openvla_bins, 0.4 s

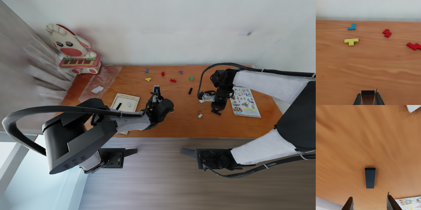R 367 19 553, 29 56 77, 50 -78 37, 36. L -10 -63 571, -6 -70 71, 100 -6 3, 14. Camera 564, -1 -42 -91

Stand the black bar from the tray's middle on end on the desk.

127 130 133 128 128 128 99 128 128 131 129 128 128 0
